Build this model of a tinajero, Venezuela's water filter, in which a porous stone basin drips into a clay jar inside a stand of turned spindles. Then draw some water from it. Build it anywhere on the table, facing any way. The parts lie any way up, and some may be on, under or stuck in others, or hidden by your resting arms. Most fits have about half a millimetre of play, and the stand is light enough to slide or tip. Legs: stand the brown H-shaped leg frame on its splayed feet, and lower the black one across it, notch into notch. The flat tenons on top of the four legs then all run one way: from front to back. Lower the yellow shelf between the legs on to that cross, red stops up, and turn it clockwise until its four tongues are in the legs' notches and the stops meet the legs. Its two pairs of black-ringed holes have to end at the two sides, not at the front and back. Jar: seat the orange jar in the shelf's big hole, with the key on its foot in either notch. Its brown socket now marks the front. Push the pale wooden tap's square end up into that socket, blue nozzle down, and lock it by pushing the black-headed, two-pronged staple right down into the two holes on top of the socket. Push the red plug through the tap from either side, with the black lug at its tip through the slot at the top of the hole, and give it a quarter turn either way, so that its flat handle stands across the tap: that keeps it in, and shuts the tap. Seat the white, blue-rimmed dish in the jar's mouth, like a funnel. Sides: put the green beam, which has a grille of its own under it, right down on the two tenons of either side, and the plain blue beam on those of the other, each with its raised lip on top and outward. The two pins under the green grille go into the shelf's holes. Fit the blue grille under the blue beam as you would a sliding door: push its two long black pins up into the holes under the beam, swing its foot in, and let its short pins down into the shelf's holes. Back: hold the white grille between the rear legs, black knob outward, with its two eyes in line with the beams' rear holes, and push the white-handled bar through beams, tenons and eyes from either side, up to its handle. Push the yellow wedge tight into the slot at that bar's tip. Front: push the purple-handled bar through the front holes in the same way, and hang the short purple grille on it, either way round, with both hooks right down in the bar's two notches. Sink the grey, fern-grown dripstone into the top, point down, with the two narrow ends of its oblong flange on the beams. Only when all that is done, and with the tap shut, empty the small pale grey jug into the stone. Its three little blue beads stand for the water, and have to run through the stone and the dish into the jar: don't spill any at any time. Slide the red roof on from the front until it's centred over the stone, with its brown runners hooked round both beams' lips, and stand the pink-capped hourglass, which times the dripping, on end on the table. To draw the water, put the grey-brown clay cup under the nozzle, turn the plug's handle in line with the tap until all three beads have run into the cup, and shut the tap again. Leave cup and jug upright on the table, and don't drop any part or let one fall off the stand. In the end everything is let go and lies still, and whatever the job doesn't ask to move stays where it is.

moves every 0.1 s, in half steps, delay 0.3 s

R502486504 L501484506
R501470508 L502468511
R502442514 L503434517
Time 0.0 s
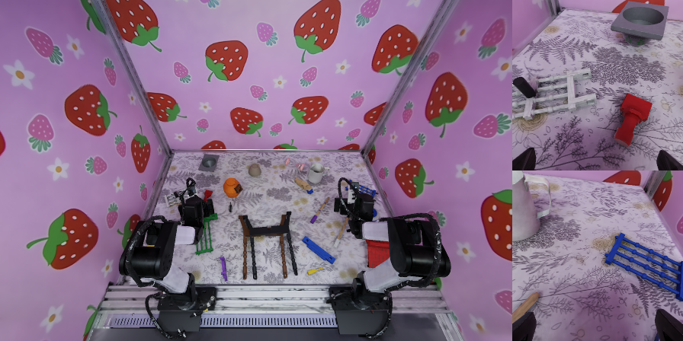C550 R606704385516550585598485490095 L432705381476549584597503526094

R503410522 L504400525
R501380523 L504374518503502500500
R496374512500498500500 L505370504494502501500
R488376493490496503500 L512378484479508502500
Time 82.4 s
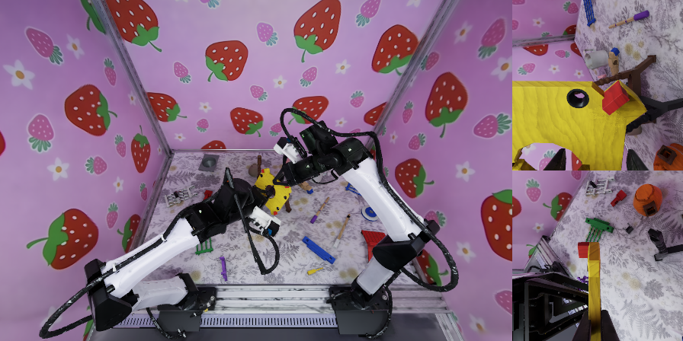C550 R516633355428569510560554558008 L510648350560553560455585471047

R503500502
R503500502
R503500502
hold
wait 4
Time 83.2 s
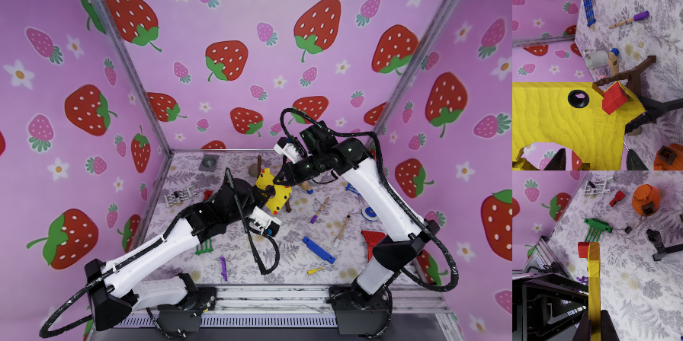C550 R516634356429569511561554558008 L510648350560553560455585471047

hold
L493494492
L483488485
L471476471
L458464462
L453454456
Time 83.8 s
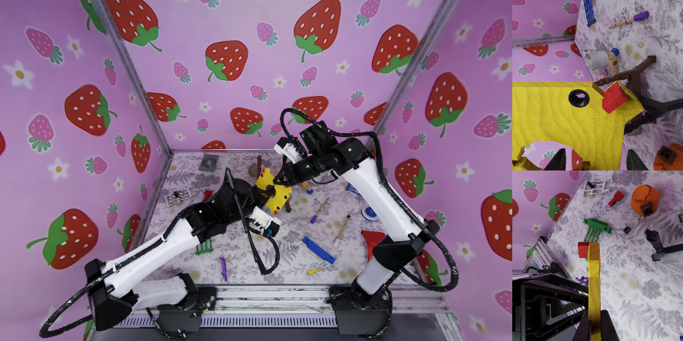C550 R516634356429570511562553558008 L510649349560553560455584471047

L449456455
L455468460
L459480465
R503496502498504503493 L474478468494496505479
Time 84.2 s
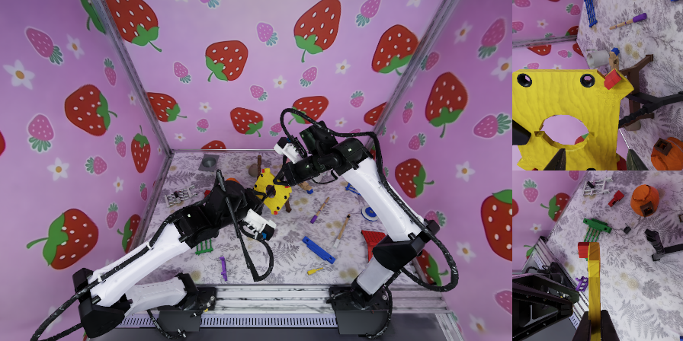C550 R516634356429570511562553558008 L504642344561551560457586472047

R508494506494508508493 L484472468494494505479
R513490512492514514493 L501456458496484505488
R517486515490518520493 L510454456498474503500
R520480520489522524493 L524458458504468498500
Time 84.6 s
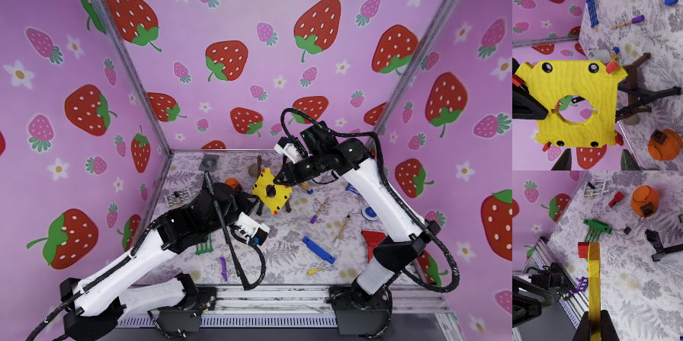C550 R516634356429569512562554557008 L501636338561551560456585472027

R520476520490522527493 L521462471510460493500
R516476519493518527493 L512468487514460491500
R517476517491520528493 L520464493519460484500
R520476520489520532493 L532458491522464477500
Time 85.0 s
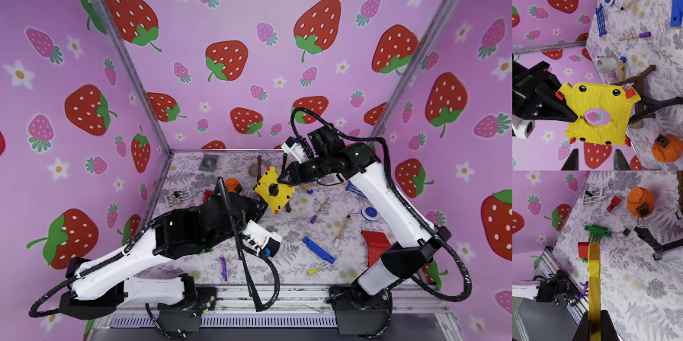C550 R521633357425564517563561548008 L509628327560549563459587472027

R517478517491518528493 L530460493522470474500
R523474517492518531493 L543460489522474467500
R525474513491520536493 L549464487522474459500
R522478511492516531493 L544478488520478465500
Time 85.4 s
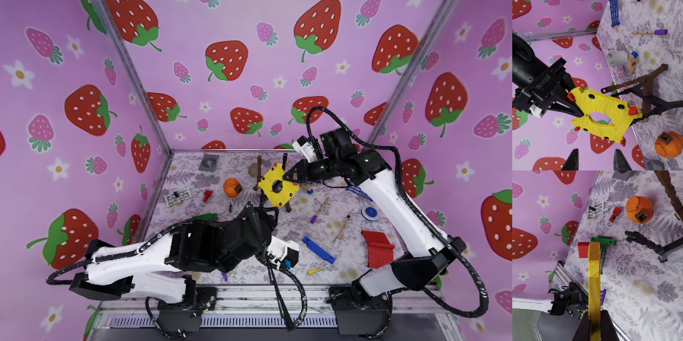C550 R525632359420556523560571536008 L517625322555540573467591476027

R526476509491516533493 L554502488519478464500
R528474509493516537493 L558510493521478458500
R523482509493514530493 L544504495516482465500
R526482505493514532493 L532516514516482465500
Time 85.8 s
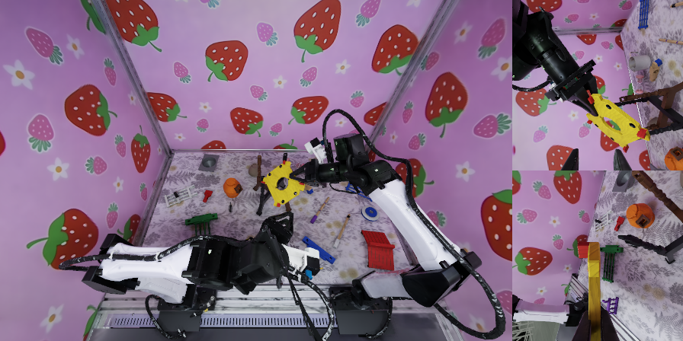C550 R530630360416546529553580527008 L525622318554524581483597483027

R528480503494512535493 L521522533520480460500
R530486503495512531493 L513526537518482466500
R531486498495510531493 L503524547519484471500
R526484495497508530493 L492504548517486470500
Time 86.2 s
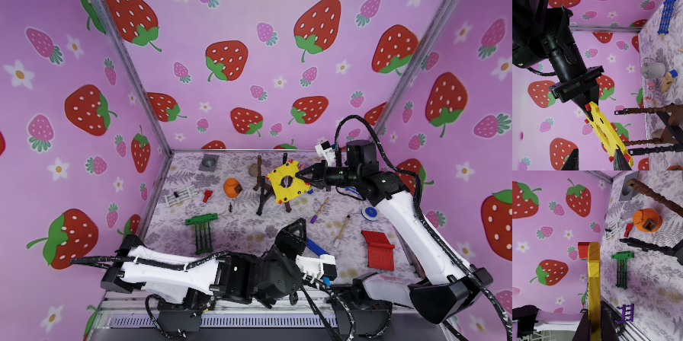C550 R535631359413535535543589517008 L533629317552509585498600491027

R528490493496508529493 L483500550517488473500
R520488497497504520493 L488498533513492479500
R517486497500502520493 L494498528511496488500
R517492497499502519493 L498498523509500492500
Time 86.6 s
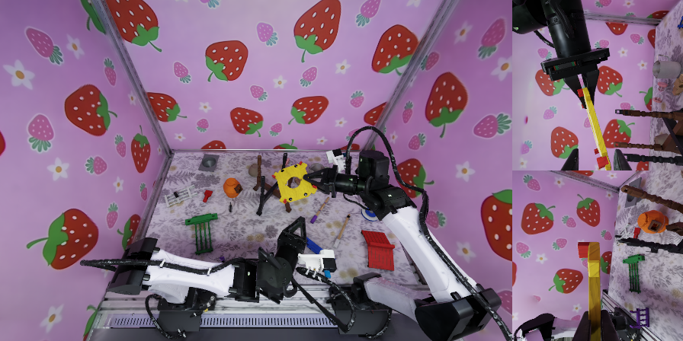C550 R541632357412525541532594510008 L533635325545497589509600499027

R519500494497504518493 L499504524508500496500
R516496495498502516493 L502514521507500500500
R511490498502500511493 L505514514506500502500
R510494500502500511493 L503512510506502502500
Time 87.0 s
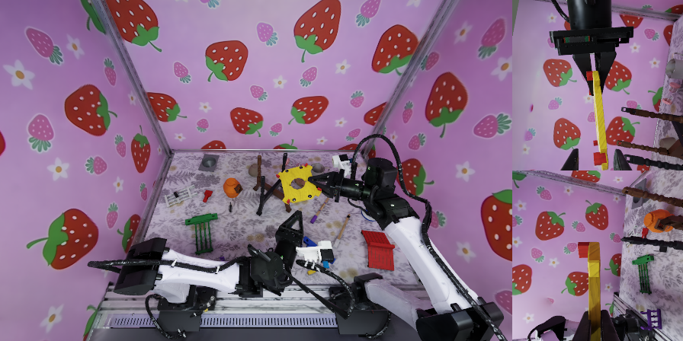C550 R544632356412519543524597506008 L532635329541491591516599503027

R510498500500500510493 L501510506
R512502497500502510493 L498508506
R511500498501502508493 L499510504
R507496500501502506493 L499512504502500507500
